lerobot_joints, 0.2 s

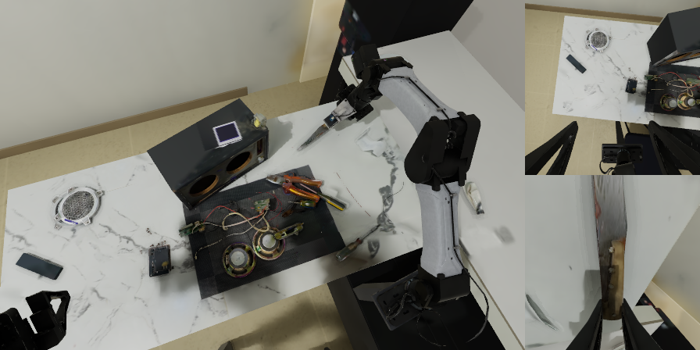R joints -13 146 132 -62 -5 -116, 540 -418 33, 26 3 -97, 94 23 26, 25. L joints 14 78 98 -84 6 12, 278 359 308, 46 1 -89, 0 -100 -1, 95. Camera 171 40 720, 37 -17 -91, -41 -91 0
{"right_j1.pos": -13.1, "right_j2.pos": 146.2, "right_j3.pos": 132.1, "right_j4.pos": -61.8, "right_j5.pos": -5.2, "right_j6.pos": -116.3, "right_grip.pos": 26, "left_j1.pos": 13.6, "left_j2.pos": 77.8, "left_j3.pos": 98.3, "left_j4.pos": -83.8, "left_j5.pos": 5.7, "left_j6.pos": 11.9, "left_grip.pos": 100}

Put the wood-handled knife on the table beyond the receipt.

{"right_j1.pos": -13.2, "right_j2.pos": 147.7, "right_j3.pos": 133.3, "right_j4.pos": -61.9, "right_j5.pos": -6.9, "right_j6.pos": -117.2, "right_grip.pos": 0, "left_j1.pos": 13.6, "left_j2.pos": 77.8, "left_j3.pos": 98.3, "left_j4.pos": -83.8, "left_j5.pos": 5.7, "left_j6.pos": 11.9, "left_grip.pos": 100}
